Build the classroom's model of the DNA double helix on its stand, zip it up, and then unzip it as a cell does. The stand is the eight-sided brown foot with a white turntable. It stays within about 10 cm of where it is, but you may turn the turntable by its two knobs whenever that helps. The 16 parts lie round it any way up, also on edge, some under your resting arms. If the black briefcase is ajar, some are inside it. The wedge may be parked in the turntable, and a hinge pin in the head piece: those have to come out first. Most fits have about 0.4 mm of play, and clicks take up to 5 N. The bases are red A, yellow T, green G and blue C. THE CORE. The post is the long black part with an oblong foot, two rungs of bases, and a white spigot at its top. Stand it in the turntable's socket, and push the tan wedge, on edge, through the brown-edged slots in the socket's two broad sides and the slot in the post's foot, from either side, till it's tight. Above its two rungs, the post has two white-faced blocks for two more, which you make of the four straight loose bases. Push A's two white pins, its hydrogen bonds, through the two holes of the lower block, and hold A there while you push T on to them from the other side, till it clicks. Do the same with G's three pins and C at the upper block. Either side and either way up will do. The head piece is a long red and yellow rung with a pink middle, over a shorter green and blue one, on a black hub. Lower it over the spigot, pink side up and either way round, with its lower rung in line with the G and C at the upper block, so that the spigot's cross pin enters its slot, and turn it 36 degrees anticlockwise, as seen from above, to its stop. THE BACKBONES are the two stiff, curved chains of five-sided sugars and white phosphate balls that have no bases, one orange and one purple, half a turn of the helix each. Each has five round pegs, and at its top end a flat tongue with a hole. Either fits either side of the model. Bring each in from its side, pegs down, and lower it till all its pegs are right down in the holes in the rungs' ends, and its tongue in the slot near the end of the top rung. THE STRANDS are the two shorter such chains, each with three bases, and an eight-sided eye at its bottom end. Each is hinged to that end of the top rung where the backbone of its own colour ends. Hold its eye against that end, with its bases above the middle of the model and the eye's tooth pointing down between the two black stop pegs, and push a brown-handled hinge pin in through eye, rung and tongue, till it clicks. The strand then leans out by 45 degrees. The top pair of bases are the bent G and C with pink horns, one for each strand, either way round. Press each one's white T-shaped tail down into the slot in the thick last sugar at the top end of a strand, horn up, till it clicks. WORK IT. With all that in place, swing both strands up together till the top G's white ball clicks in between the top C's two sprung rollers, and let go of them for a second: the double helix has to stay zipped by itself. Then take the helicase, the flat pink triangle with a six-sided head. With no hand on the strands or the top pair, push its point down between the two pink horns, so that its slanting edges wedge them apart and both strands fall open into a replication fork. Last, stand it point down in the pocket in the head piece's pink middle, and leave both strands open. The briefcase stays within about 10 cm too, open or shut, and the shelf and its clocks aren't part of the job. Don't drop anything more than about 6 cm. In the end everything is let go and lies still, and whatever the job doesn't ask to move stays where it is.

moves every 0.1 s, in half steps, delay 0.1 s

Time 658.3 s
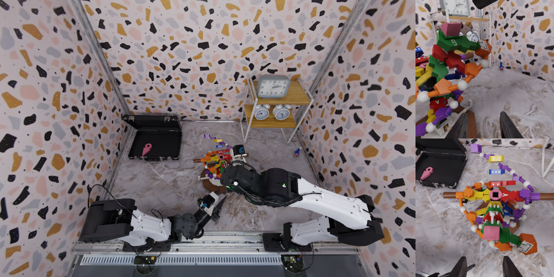C551 R524642329476567570597511523034 L520670319568495573573500432034

R500494502
R500494502
hold
hold
hold
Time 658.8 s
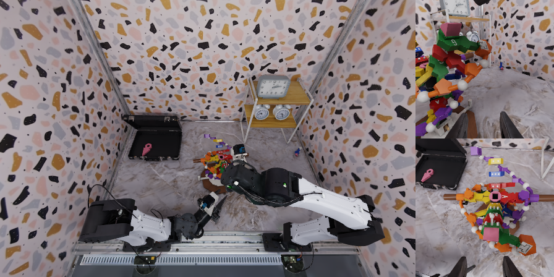C551 R524641330476567570597511523034 L520670319568495573573500432034

hold
L513516494504508517500
L528534488507514533500
L537536483508518540500
L543526482509518538500
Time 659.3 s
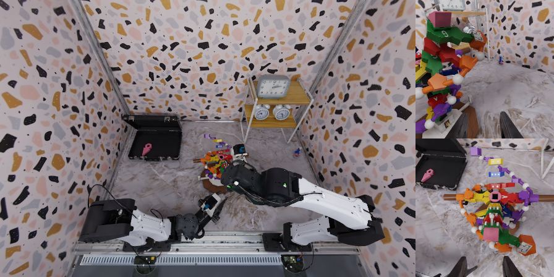C551 R524641330476567571597511523034 L521673318570500571571507430034

L543520480507520537500
L544522478507522537500
L542524478506522539500
L540522475506524539500
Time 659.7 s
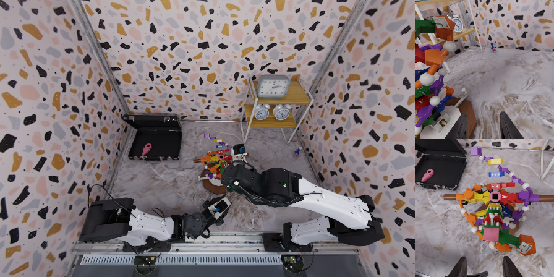C551 R524641329476567571597511523034 L527678315575514564560524424034

L536522475506526541500
L532524472506526541500
L525534469505530547500
L521540467505532551500
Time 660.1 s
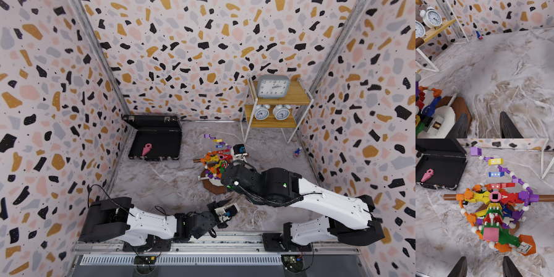C551 R524641329476567571597511523034 L532682312578527557547536419034

L509550453502542567500
L496558443500548581500
L475554450492542584500
L455552461486532583500
